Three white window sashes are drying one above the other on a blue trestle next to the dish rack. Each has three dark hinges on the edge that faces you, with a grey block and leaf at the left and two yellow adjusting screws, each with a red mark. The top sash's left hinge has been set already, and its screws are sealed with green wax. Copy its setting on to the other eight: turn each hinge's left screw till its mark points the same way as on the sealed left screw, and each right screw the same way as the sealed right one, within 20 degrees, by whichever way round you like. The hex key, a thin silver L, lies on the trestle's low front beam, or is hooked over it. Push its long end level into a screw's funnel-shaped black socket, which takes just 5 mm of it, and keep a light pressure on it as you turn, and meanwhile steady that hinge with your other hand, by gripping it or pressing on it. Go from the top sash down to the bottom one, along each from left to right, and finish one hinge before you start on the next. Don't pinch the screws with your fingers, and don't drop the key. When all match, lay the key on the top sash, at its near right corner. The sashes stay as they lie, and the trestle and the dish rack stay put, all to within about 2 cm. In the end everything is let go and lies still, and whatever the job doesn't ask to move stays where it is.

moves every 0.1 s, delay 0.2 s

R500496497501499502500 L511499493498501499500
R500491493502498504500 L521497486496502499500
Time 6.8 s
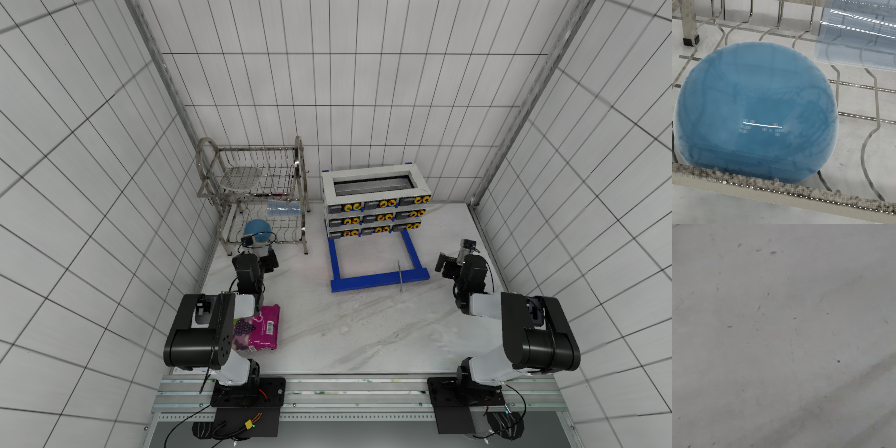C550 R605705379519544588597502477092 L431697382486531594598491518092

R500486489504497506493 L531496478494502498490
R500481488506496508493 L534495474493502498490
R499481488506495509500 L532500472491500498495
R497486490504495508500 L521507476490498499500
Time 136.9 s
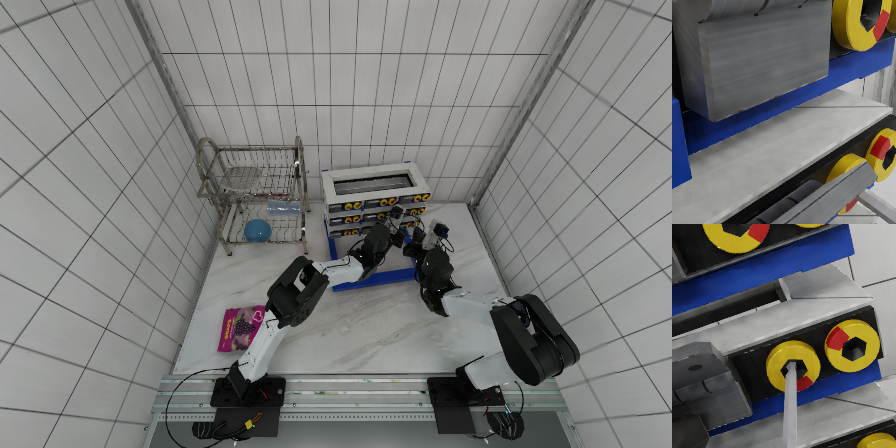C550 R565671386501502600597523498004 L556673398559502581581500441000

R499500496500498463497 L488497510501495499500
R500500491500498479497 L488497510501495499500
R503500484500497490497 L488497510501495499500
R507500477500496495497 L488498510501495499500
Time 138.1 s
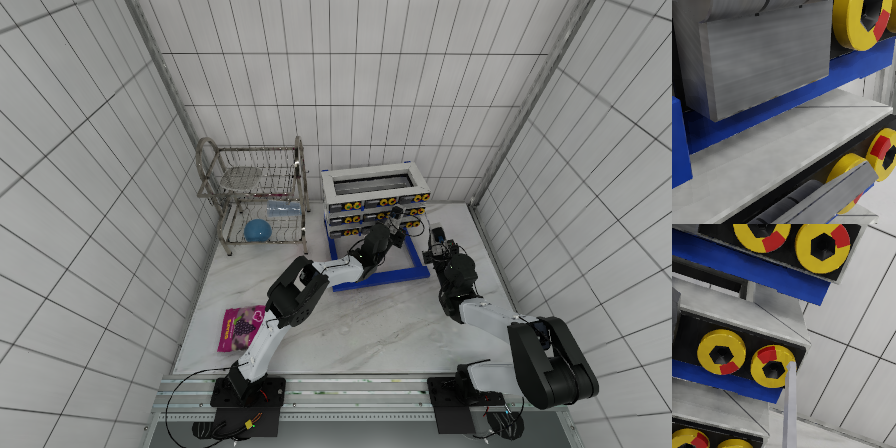C550 R576668382493498600594467506004 L556673398559502581581500441000

R494512500495496507497 L488497510501495499500
R497512503495498507497 L488497510501495499500
R498511505495499507497 L488497510501495499500
R498507506497499508497 L488498510501495499500
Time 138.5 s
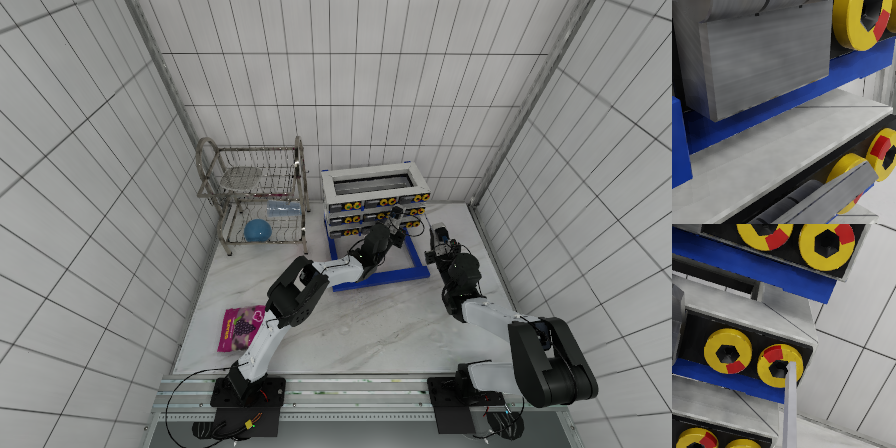C550 R576669382488499599595470511004 L556673398559502581581500441000

R499503506498500508497 L488497510501495499500
R499501506498500508497 L488497510501495499500
R499499505499500507497 L488498510501495499500
R500498504500500505497 L488498510501495499500
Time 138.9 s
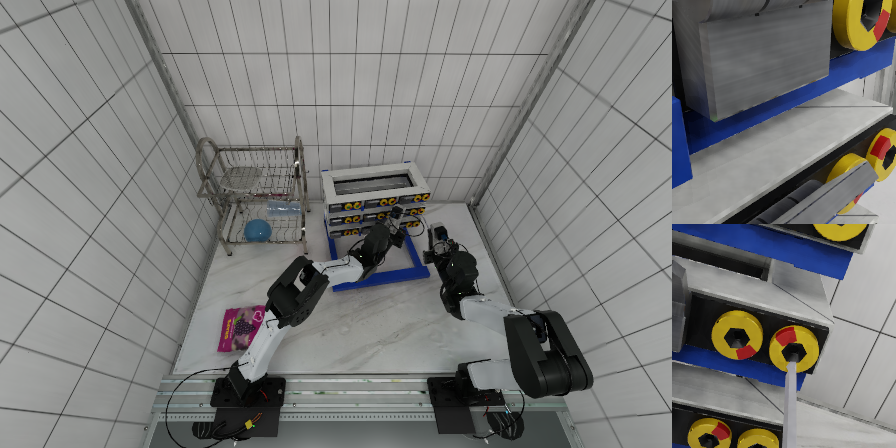C550 R575672384487502599596474513004 L556673398559502581581500441000

R500501503499500504497 L488497510501495499500
R500501502499500504497 L488497510501495499500
R500499501500500503497 L488497510501495499500
R500499500500500503497 L488497510501495499500
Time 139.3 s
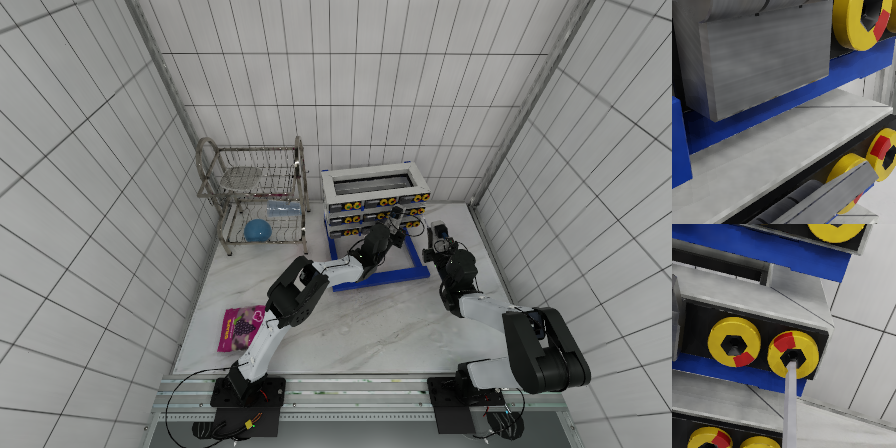C550 R575672385487502599596477513004 L556673398559502581581500441000

R500500500500500503497 L488497510501495499500
L488497510501495499500
L488497510501495499500
L488497510501495499500
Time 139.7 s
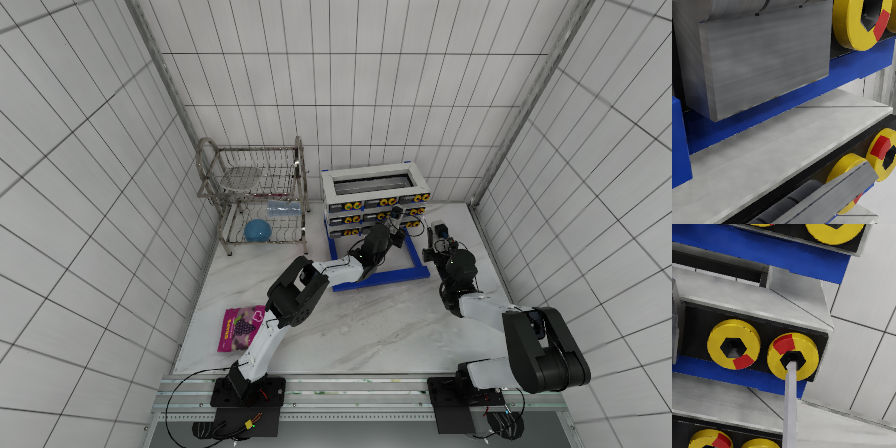C550 R575672385487502599597478513004 L556673398559502581581500441000

L488497510501495499500
L488497510501495499500
L488497510501495499500
L488497510501495499500
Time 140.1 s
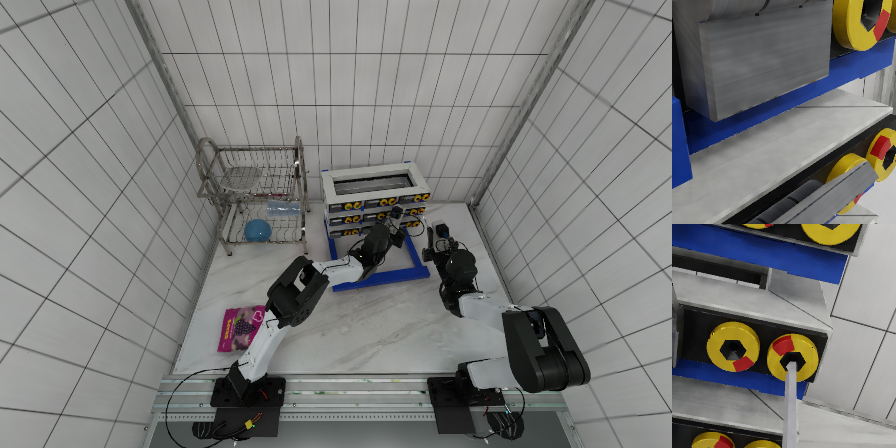C550 R575671385487501599597480513004 L556673398559502581581500441000

R499501503 L488498510501495499500
R499501506500500498497 L488497510501495499500
R498501507 L488497510501495499500
R498498507 L488498510501495499500
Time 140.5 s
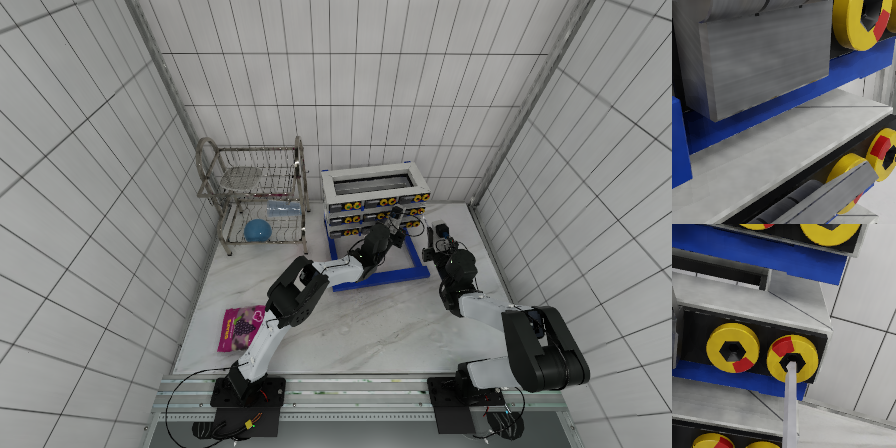C550 R575672385487502599597480513004 L556673398559502581581500441000

R499496506 L488497510501495499500
R499496506 L488497510501495499500
R499496505 L489497509501495499500
R499496505 L489498509501495499500
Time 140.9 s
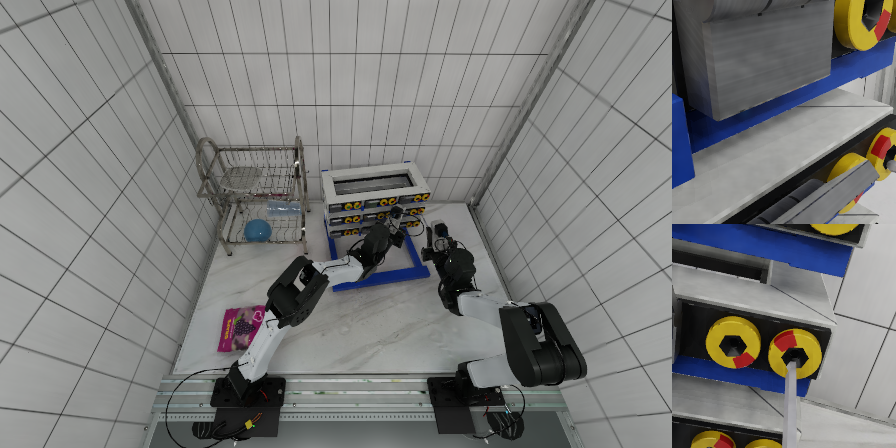C550 R575672386487502599597480513004 L555673399558502581581500442000

R499496505 L489497509501495499500
R499496505 L489497509501495499500
R499496505 L489497509501495499500
R499496505 L489498509501495500500
R499496505 L489497509501495499500
R499496501 L489497509501495499500
R500496497 L489498509501495499500
R501496493 L489497509501495499500
R501496489 L489497510501495499500
R502497487 L489497510501495499500
R501501489 L489497509501495499500
R501506492497500497497 L489497509501495499500
R501508496497500497497 L489497509501495499500
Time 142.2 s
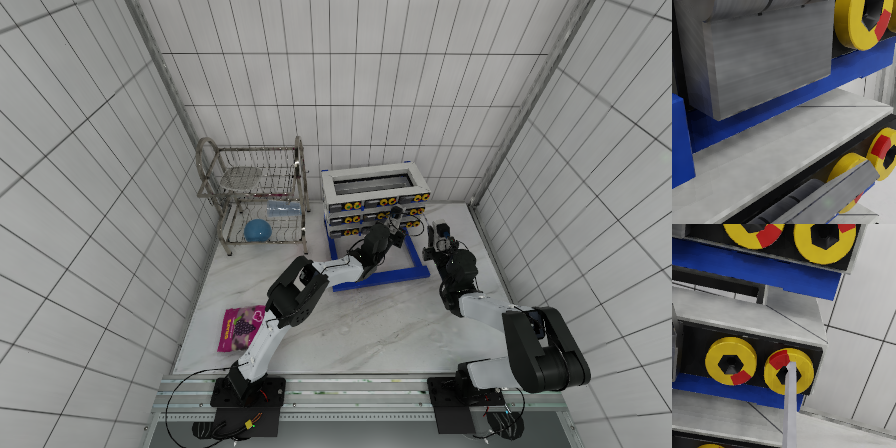C550 R575670385487499599597480512004 L555673399558502581581500442000

R501508498497500497497 L489498509501495499500
R500508500497500498497 L489497510501495499500
R500508502497500498497 L489497509501495499500
R500508503497500498497 L489497509501495499500
R499507504497500498497 L489498509501495499500
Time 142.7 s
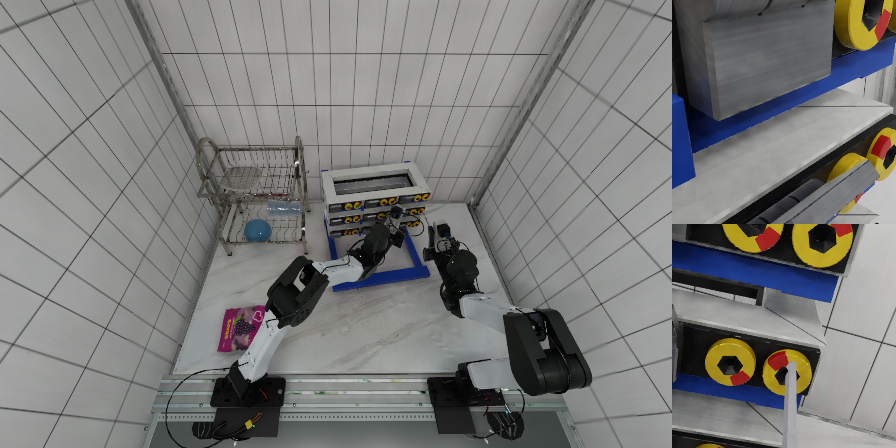C550 R575669385487499599597480512004 L555673399558502581581500442000

R500503503 L489498509501495499500
R500501503 L489497509501495499500
R500502502 L489497509501495499500
R500504501 L489498509501495500500
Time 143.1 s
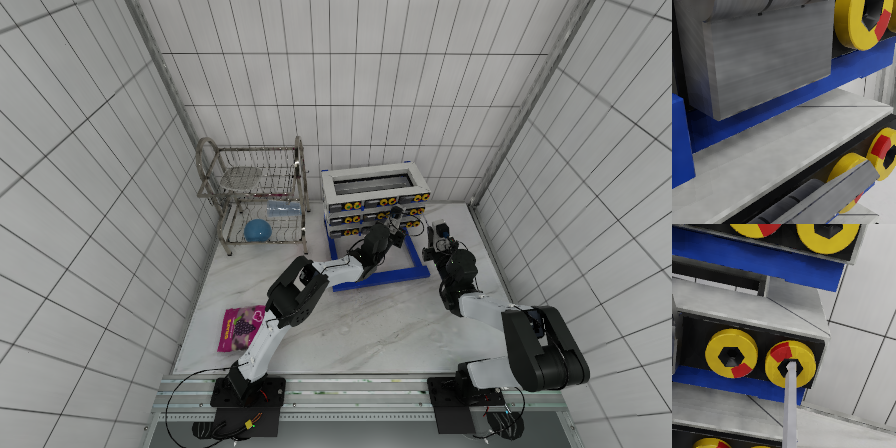C550 R575671385487500599597480512004 L555673399558502581581500442000

R500505501498500498497 L489497509501495499500
R500505501498500498497 L489497509501495499500
R500504501 L489497509501495499500
R500503501 L489498509501495499500
L489498509501495499500
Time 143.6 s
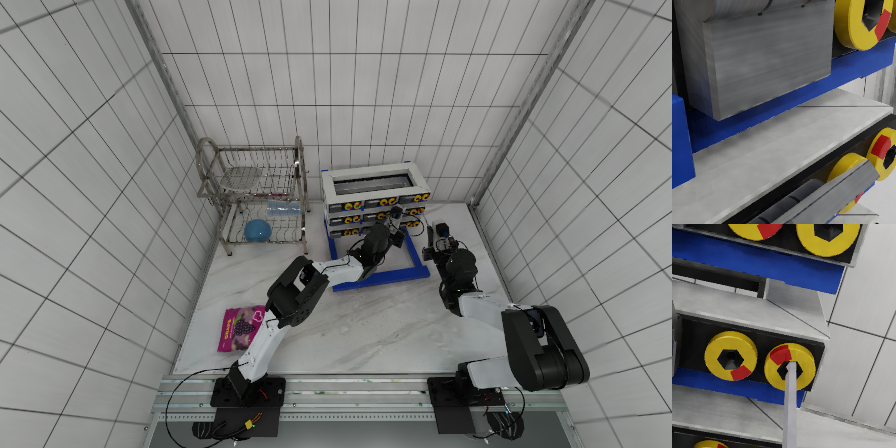C550 R575671386487500599597479513004 L555673399558502581581500442000

L489497509501495499500
L489498509501495499500
R499501503 L489497509501495499500
R498501505 L489498509501495499500
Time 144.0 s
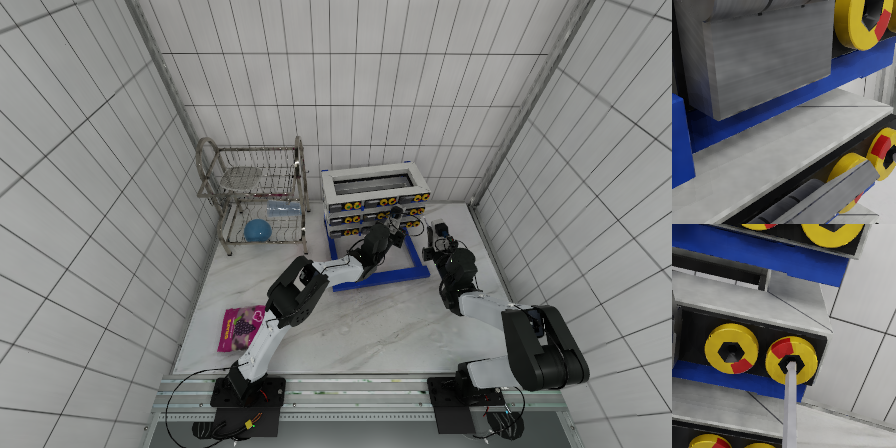C550 R575671386487502599597478513004 L555673399558502581581500442000

R498501506 L489498509501495499500
R498499504 L489498509501495499500
R499500503 L489497509501495499500
R499500502 L489497509501495499500
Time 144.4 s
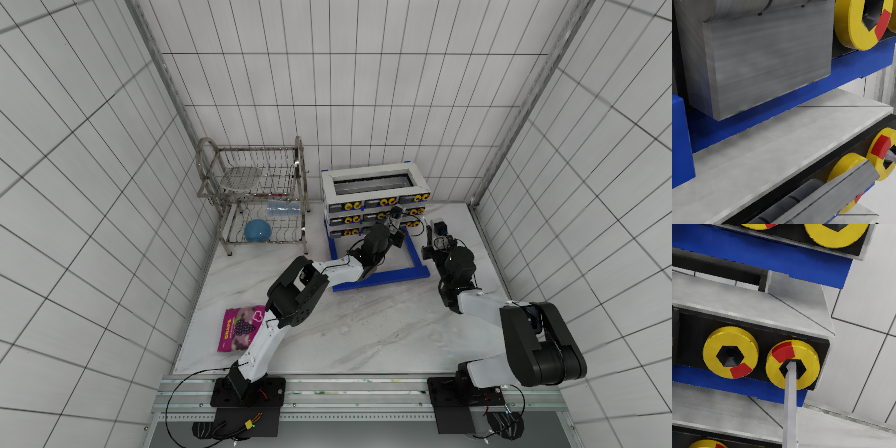C550 R575672387487502599597478513004 L555673399558502581581500442000

R499500502 L489497509501495499500
R499500502 L489497509501495499500
R499500502 L489498509501495499500
R499500502 L489498509501495499500
R499500502 L489497509501495499500
R499500502 L489497509501495499500
R499500502 L489497509501495499500
R499500502498500519497 L489498509501495499500
R498500502495500539497 L489497509501495499500
R498500502493500556497 L489498509501495499500
R498500502492500565497 L489497509501495499500
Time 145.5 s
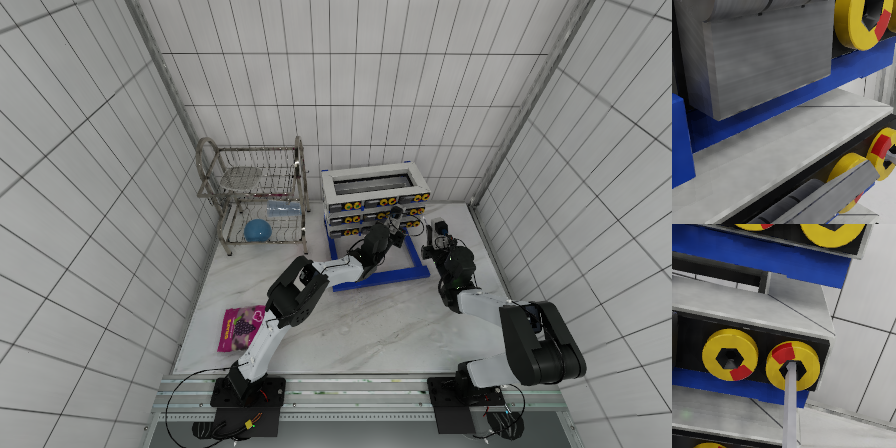C550 R575672387487502599597480513004 L555673399558502581581500442000

R498500502491501570497 L489497509501495499500
R498500502491501572497 L489498509501495499500
R498500502490501573497 L489497509501495499500
R499500502490501574497 L489498509501495499500
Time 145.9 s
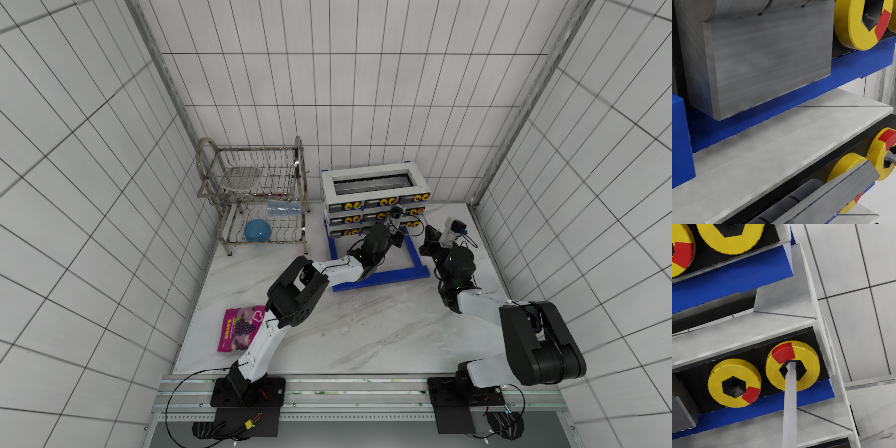C550 R575671387486502599590542511004 L555673399558502581581500442000

R499500502491501564497 L489498509501495499500
R499500502493501554497 L489497509501495499500
R499500502495501536497 L489498509501495499500
R499500502497501522497 L489498509500495499500
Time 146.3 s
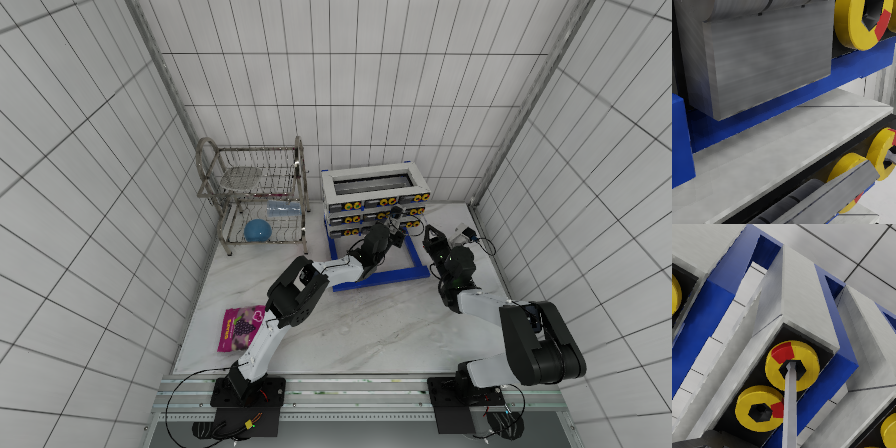C550 R575671387486502599546589505004 L555673399558502581581500442000

R500500502498501512497 L489497509501495499500
R499500502499501507497 L489498509501495500500
R499500502499501504497 L489497509501495500500
R499500502 L489497509501495499500
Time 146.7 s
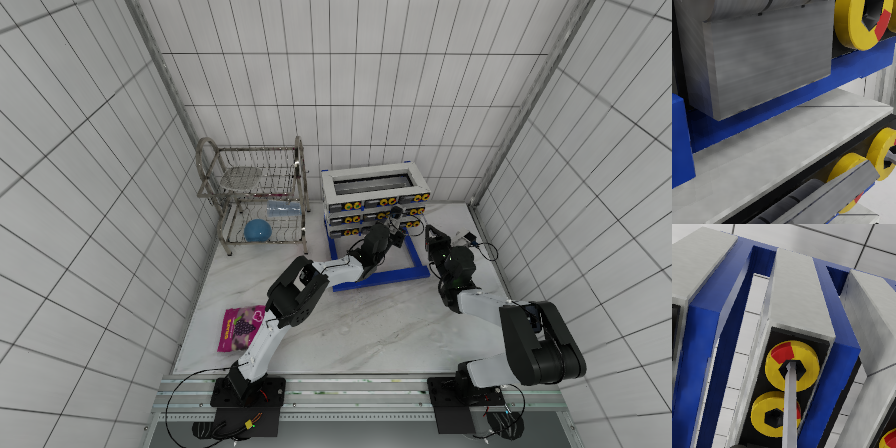C550 R575671387486501599525597502004 L555673399558502581581500442000

R499500502 L489497509501495499500
R499500502 L489498509500495499500
R500500497 L497497503501493499500
R501500491 L505496496501492500500
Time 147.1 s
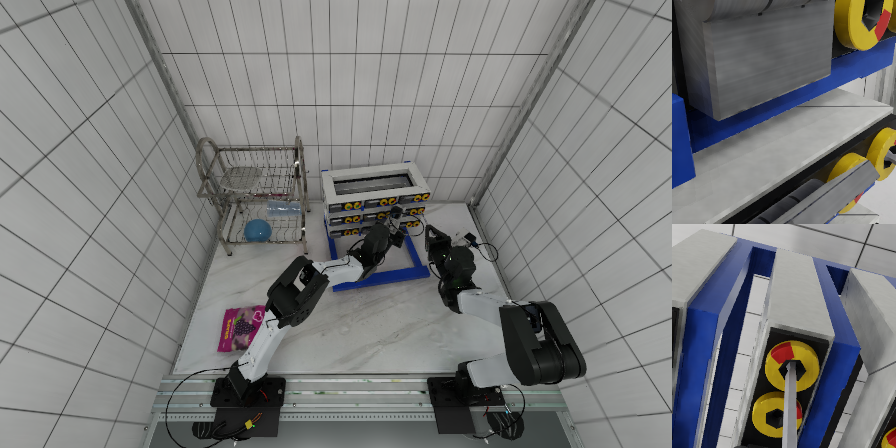C550 R575671387486501599523597502004 L555673399558502581581500442000

R501501481 L504497486501491500500
R502501471 L501498476500493500500
R490505465501501494497 L490502467500495500500
R478510465502501487497 L481503459
R478512475501501487497 L489494460
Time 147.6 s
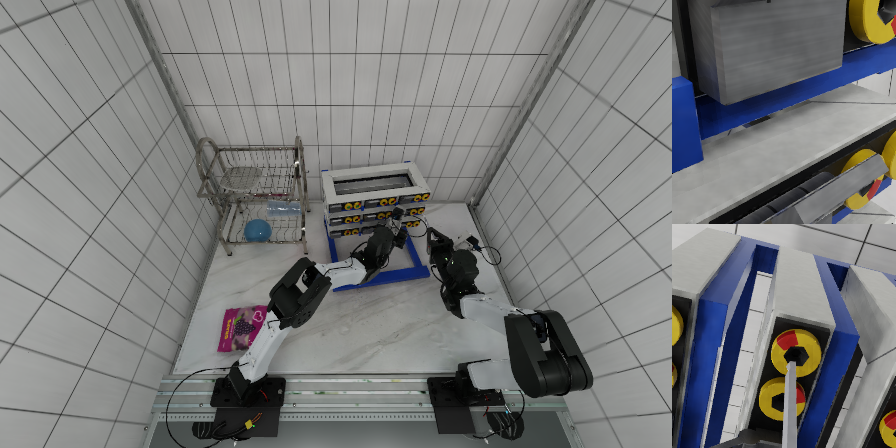C550 R575671384486501599523597502004 L555674398552502586586500448000

R477512481501502486497 L489485464504504496500
R476508485504504486497 L488478466505505494500
R467509483504503484497 L481481464505505494500
R479509487504504488497 L491477469505506494500
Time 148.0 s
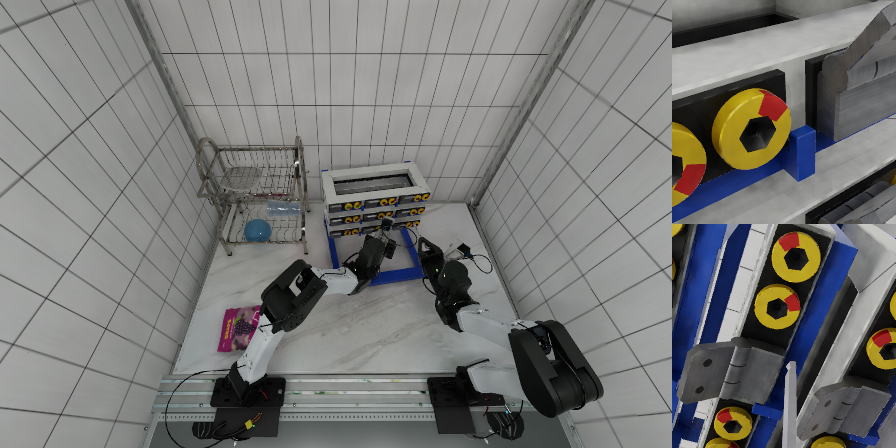C550 R567674377484503599532595502004 L544682394544508590590503456000

R497506492505506479497 L487478474506505493500
R508502495507506470497 L483482476505505494500
R509501495508504461497 L475488473504505495500
R492506493507503465497 L473488474504506495500
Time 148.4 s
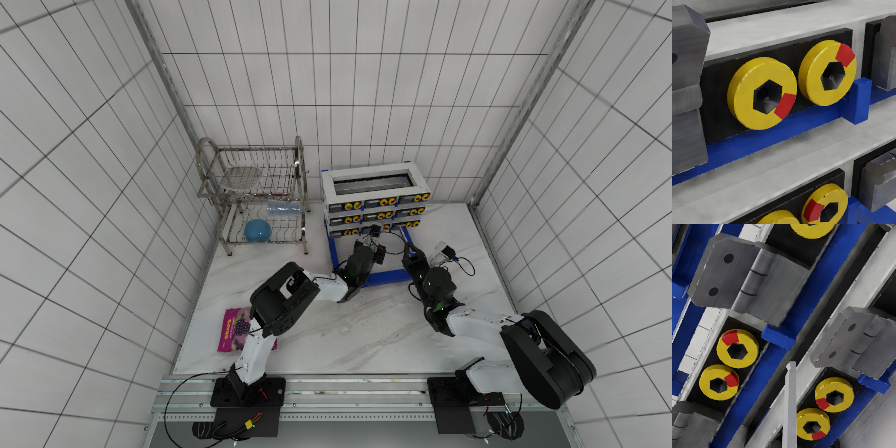C550 R556676373483503598549587506004 L534683389541507591591503459000

R477511490505502471497 L475486474505506494500
R464514488504501477497 L477486474506507494500
R476507491504502485497 L493484476506509494500
R479499494506504488497 L495484477505510495500
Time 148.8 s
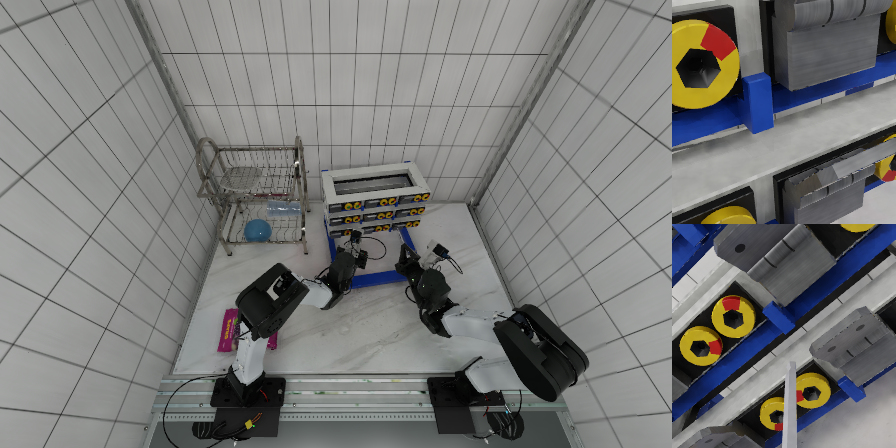C550 R551679372483504598574567510004 L518687387535508593594503465000

R476494495508505489497 L493485477505510495500
R464498492507503487497 L486488475505509496500
R475499493506503490497 L495487478505509496500
R479499495506504490497 L499486479505510496500
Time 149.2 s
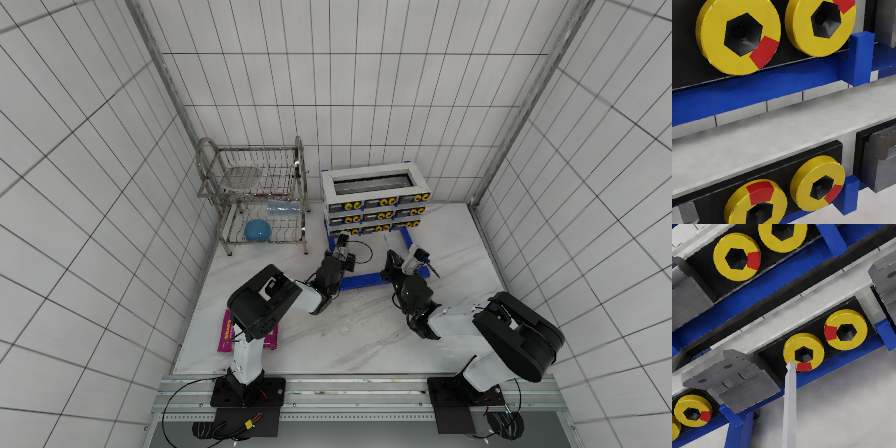C550 R541683370483505598583554512004 L508689385533507594594502467000

R477499496506505490497 L500486480505511495500
R465503494505503488497 L494489479504510496500
R460505495505502485497 L494489482504509496500
R466505497505503484497 L500488483504510496500
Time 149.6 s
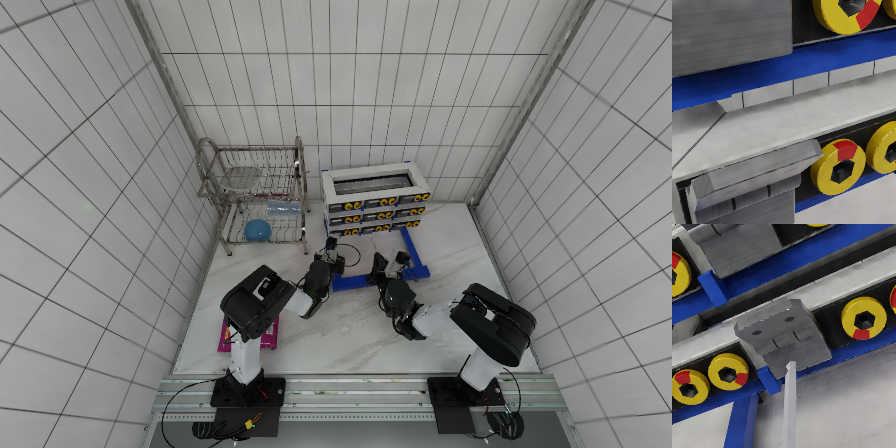C550 R530685369483504598589543514004 L499691384531506595595502469000

R475504499505504485497 L507486483505511496500
R480503500505504484497 L514485485504512497500
R484502501504503484497 L518485486504512497500
R487502501504502485497 L520485487504512497500
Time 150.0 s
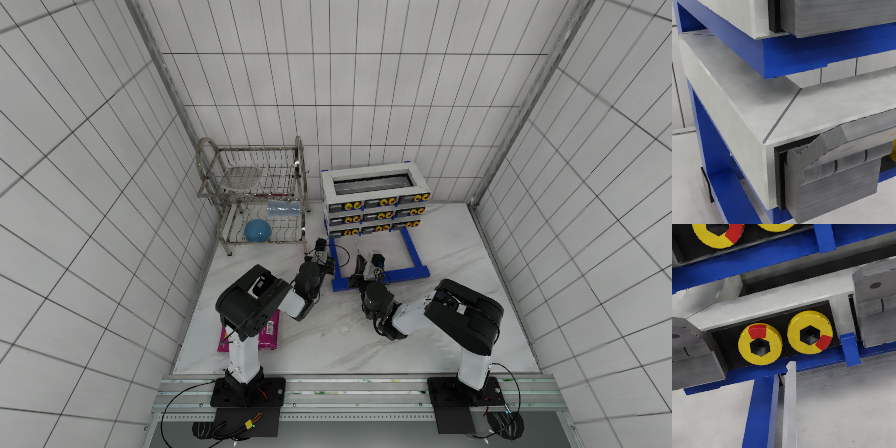C550 R517687369483503599595528516004 L492692384529506596596502471000

R492502501503502482497 L520485488504511497500
R497503502503502479497 L521485490504511497500
R499503504504501477497 L521486491504511497500
R500504505503500475497 L521486492503511497500
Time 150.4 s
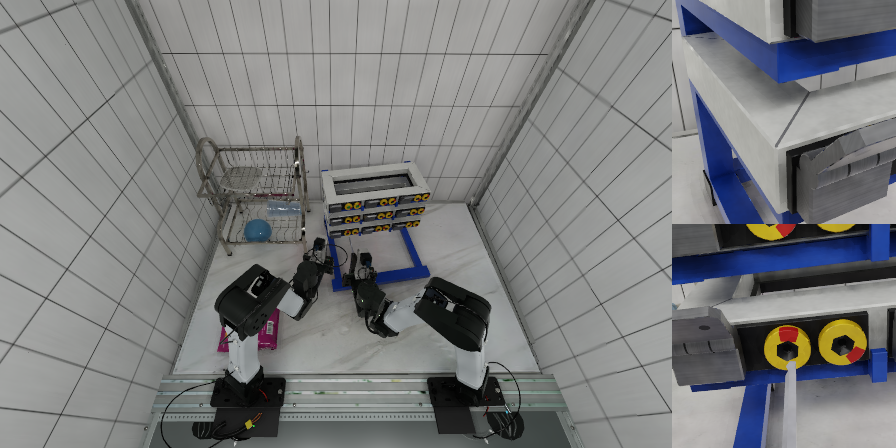C550 R513687371485501599598512515004 L492691385530505595595501470000

R500505503502500481497 L522488490503511498500
R501504504502500481497 L523490489502511498500
R500504505502500479497 L523491488502511498500
R500505505503500476497 L523492488502511498500
